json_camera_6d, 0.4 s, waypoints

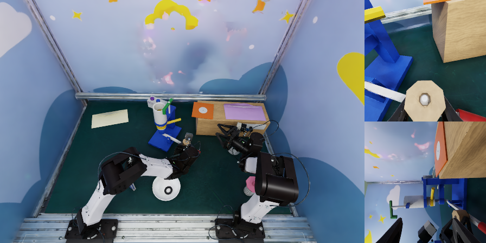R 180 44 872, -70 -53 47, 0 67 75, 66. L 20 122 950, 9 -47 88, 98 22 2, 40. Camera 880, 2 -63 -77
{"right": {"position": [0.180, 0.044, 0.872], "rotation": [0.710, -0.525, 0.470, -0.002, 0.665, 0.746], "gripper": 0.066}, "left": {"position": [0.020, 0.122, 0.950], "rotation": [0.201, -0.852, -0.483, 0.975, 0.221, 0.016], "gripper": 0.040}}

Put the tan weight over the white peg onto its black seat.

{"right": {"position": [0.180, 0.044, 0.872], "rotation": [0.710, -0.524, 0.471, -0.003, 0.666, 0.746], "gripper": 0.067}, "left": {"position": [0.020, 0.122, 0.951], "rotation": [0.205, -0.852, -0.481, 0.974, 0.226, 0.016], "gripper": 0.032}}
